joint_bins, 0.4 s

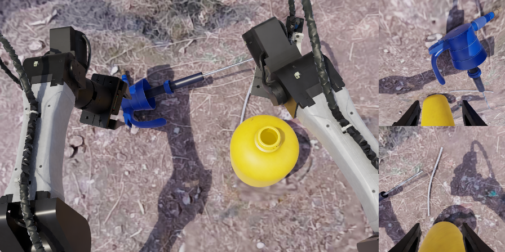R joints 28 121 112 -65 10 39, 432 -65 182, 33 -3 -95, -22 -98 -5, 54. L joints 6 117 100 -74 16 -69, 389 253 152, 1 -28 -96, 96 -25 8, 54. Camera 190 27 929, 20 11 -97, 0 -99 -11

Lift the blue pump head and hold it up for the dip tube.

133 155 159 121 129 138 136 126 142 130 130 132 103 138
